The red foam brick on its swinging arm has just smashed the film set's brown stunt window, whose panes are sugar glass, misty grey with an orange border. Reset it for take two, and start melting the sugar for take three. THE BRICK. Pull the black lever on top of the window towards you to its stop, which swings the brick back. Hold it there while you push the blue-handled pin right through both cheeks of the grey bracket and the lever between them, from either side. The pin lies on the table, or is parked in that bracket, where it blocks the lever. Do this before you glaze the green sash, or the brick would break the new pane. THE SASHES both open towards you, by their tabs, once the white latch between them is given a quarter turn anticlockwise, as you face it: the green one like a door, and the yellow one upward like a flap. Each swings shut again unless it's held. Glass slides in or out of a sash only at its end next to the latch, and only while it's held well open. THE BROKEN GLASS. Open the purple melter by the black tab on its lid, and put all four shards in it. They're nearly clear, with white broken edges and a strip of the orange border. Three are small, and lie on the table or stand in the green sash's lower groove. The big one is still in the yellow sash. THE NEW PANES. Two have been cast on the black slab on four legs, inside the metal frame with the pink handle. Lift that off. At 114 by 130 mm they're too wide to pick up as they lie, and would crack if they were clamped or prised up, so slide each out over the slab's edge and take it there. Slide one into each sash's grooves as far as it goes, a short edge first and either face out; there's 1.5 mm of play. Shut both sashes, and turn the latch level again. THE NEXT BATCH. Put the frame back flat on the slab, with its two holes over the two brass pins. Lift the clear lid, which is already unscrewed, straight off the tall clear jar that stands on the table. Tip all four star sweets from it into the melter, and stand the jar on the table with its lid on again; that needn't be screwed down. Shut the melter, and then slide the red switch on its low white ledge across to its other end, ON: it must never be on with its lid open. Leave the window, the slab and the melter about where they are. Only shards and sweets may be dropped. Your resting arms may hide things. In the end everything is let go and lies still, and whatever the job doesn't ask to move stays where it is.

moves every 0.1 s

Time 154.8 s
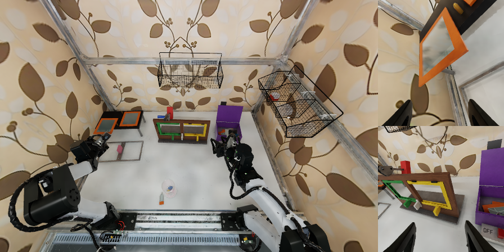C551 R536650352458521588590525536062 L366672365472538588560579485068

L498485508511506531500
L498485508511506531500
L499486507511506531500
L500486507511506531500
L500485506511506531500
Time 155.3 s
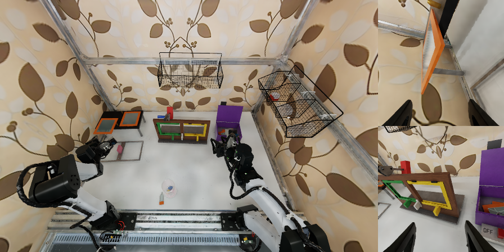C551 R536650352458521588590525536062 L365675367470524592529594485068

L501484506512507531500
L503484505512508531500
L503482503510506523500
L502478501509503515500
L503477500508502509500
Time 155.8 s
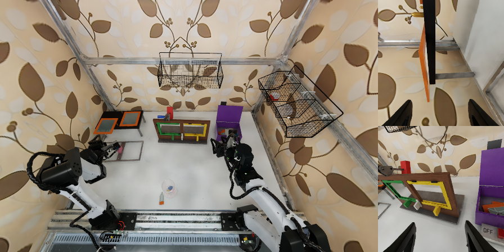C551 R536650352458521588590525536062 L366675369473510596503599490068

L502482500506501505500
L502487499504501503500
L502490499504500502500
L502490499503500501500
L501490499503500501500
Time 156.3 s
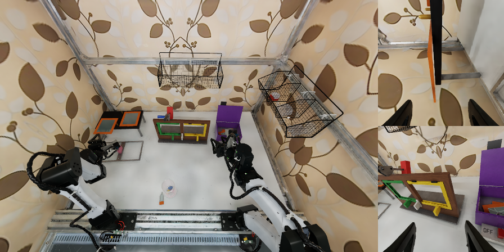C551 R536650352458521588590525536062 L366673369473508596500600492068

L501492499503500501500
L501491499503500501500
L501491499503500501500
L501492499
L501492499
L501492499
L501492499
L501492499
L501493499
L501494499
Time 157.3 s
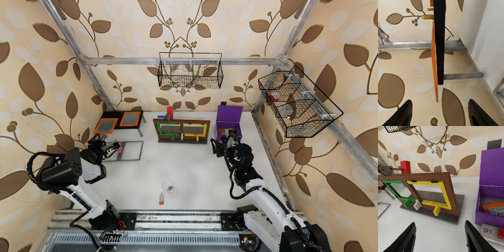C551 R536650352458521588590525536062 L366672369473506596499600493068

L501496499
L501496499
L501496499
L501496500
L501496500
L500496500
L500496500
L500495508502500499500
L500495517504500499500
L499494525505500499500
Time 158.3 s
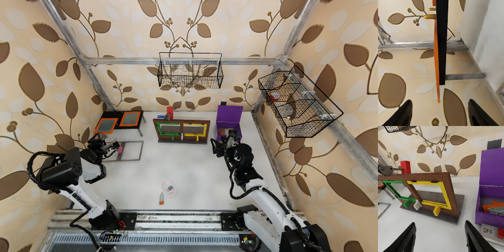C551 R536650352458521588590525536062 L366671370474504596498600495068

L497496528505499499500
L499498521503499499500
L498498517503498498500
L498498515502498498500
L498499516502498498500
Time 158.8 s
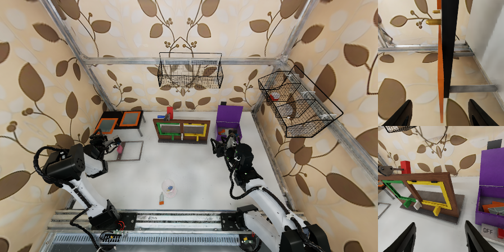C551 R536650352458521588590525536062 L366670377475501597498600499068

L498500513502498498500
L498502512501498498500
L498502512
L498500513
L499500514
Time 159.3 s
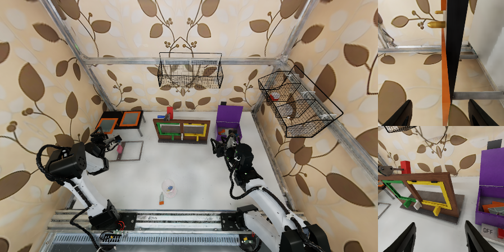C551 R536650352458521588590525536062 L366670381475498597497600501068

L498503511
L499505508500498497500
L498507506499498497500
L499506505499498497500
L499504505
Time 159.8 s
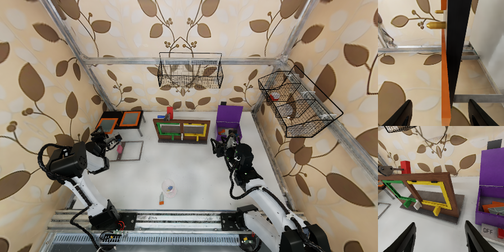C551 R536650352458521588590525536062 L366670382474498597497600501068

L499503505
L499503505
L499503505
L499503505
L499503505
L499503503
L499503501
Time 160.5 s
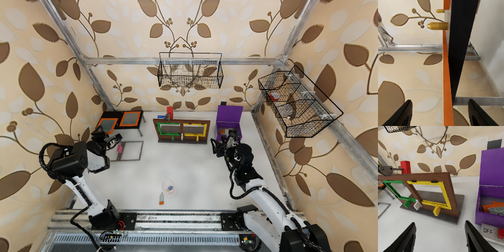C551 R536650352458521588590525536062 L365670383473498596499600502068

L500503500
L500503500
L500503500
L500503500
L500503500
L500503501
L500503501
L500502500
hold
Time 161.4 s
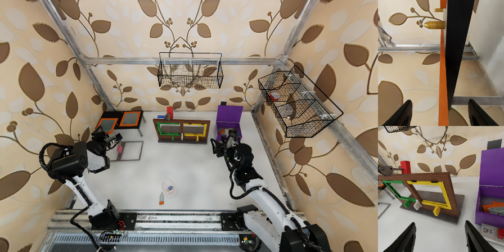C551 R536650352458521588590525536062 L365671383473499596499600501068

hold
hold
L501501500500500500460
L501501500500500500460
L501501500500500500464
L500501499500500500484
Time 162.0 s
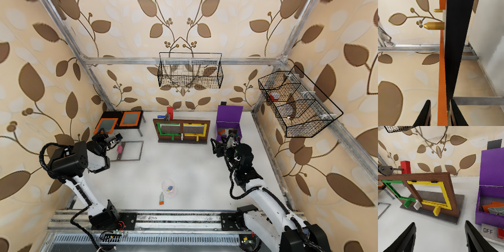C551 R536650352458521588590525536062 L365671383473499596499600501019

L500501499500500500491
hold
L500501499500500500485
L500501499500500500486
hold
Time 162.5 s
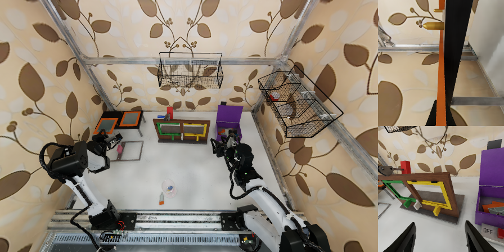C551 R536650352458521588590525536062 L365671383473499596500600501004

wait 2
L500494498
L500487497
L500478491
L500470486
L501461479
L500456476
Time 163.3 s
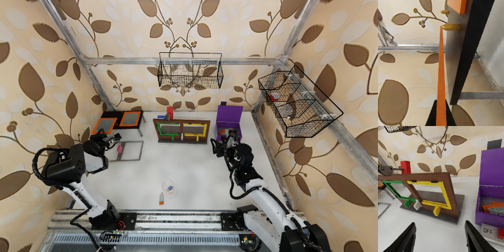C551 R536650352458521588590525536062 L366665379472501596500600499004

L499467481
L499479489
L501492496
L502495497
L501492497
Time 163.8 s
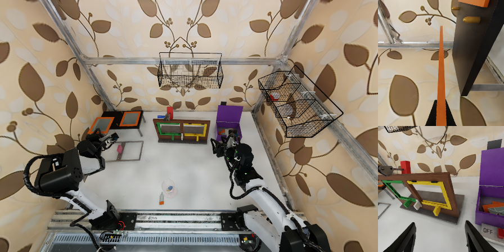C551 R536650352458521588590525536062 L366661376472501596500600499004

L501490497
L501490497
L501489497502501502496
L501489497502501502496
L501489497502501502496
L501489497502501502496
L501488497502501502496
L501488497502501502496
L500488498503501502496
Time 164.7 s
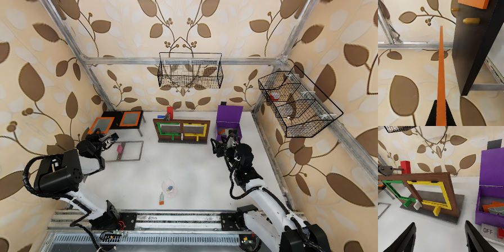C551 R536650352458521588590525536062 L366660376472501596501600499004

L500491498
L500493498
L500493498
L500492498
L500492499
L499492499
L500492499
L500492499
L499491499
L499491499
L500492499
R497500499504498497500 L500491484
R495500499508496494500 L499490469
R493500498512495492500 L499487457502501502496
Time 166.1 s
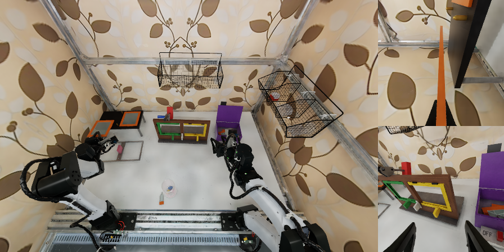C551 R536650352458518589590522538062 L366663370471504596502600496004

R491502497515492489500 L511480460505505503496
R489500496518491487500 L524479465505511504496
R490496497516492489500 L524485479504511503496
R489494496516492489500 L531488489503514503496
R490493496517492489500 L538489496503517502496
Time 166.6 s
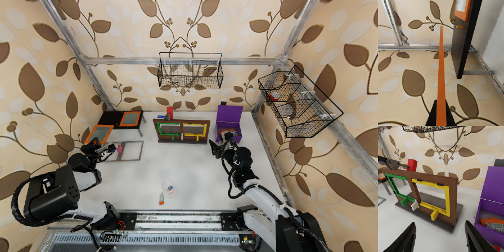C551 R533650352453510588588505547062 L372658358480501598501600499004

R490497495516492490500 L541492496502517502496
R490499495516491489500 L546492496502519502496
R489497494517491489500 L550493497501521501496
R489495494516491489500 L547495497501519501496
R490496494517492489500 L548496496500520501496
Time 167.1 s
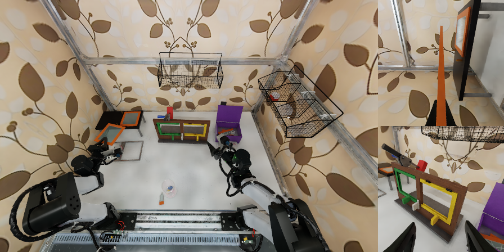C551 R529650351445502583583486555062 L388656357502499600500600501004

R490496494517492489500 L549497495500520501496
R491499494516492489500 L545498495500519501496
R492498493516492489500 L546498494499519500496
R491497493517492488500 L547499494499519500496
R491499492516492489500 L545499494499518500496
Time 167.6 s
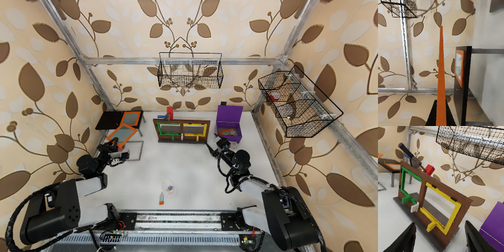C551 R527649351438494578575466557062 L405654355525498597500600502004

R491500492516492489500 L546500493499519500496
R491501492516492489500 L546500493499519500496
R492500493515493489500 L543500493499518500496
R491500493516492489500 L545499493499518500496
R491499493517492489500 L545498493499519500496
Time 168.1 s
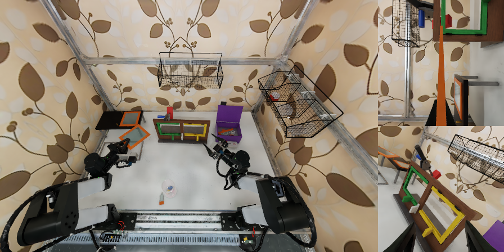C551 R524650349430490571564448556062 L422655353547499588501600500004

R491500494515492489500 L543497493500517501496
R491497494516492489500 L543494494501518501496
R491495495518492489500 L544492495501518501496
R492496497516493490500 L541491497502517500496
R491498496516493489500 L542492498501518500496
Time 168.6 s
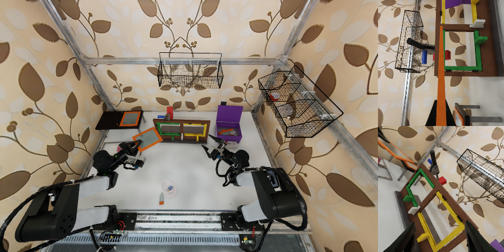C551 R521650348422487562552431551062 L439654350566500575501600500004

R491498496516492489500 L543495498500518500496
R492499496515493489500 L541493497501517500496
R492502497515493489500 L542493496501518500496
R491502496515492489500 L543495496501518500496
R492503497514493489500 L541495497501517500496
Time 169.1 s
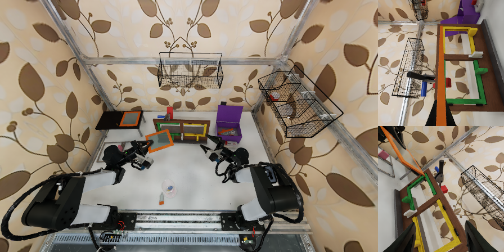C551 R518649347415486552538417541062 L456653348581500558501600499004

R492503497514493489500 L543494496501518500496
R492503497514493489500 L544493496501518500496
R492505498512493489500 L541493496501517500496
R493508498510494490500 L538496496500516500496
R494509499508494490500 L532498496499514500496
